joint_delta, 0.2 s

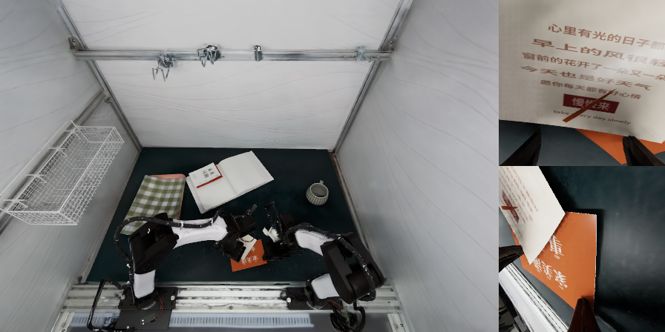R joints 22 83 28 -29 -38 12, 142 -129 13, -17 61 -78, 16 -76 -63, 0. L joints -60 112 72 -54 1 -33, 159 21 15, -7 7 -100, -45 -89 -3, 79. Camera -106 -63 915, 63 0 -78, 0 -100 0

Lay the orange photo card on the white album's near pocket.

R501501498506516506500 L509541553524494389501
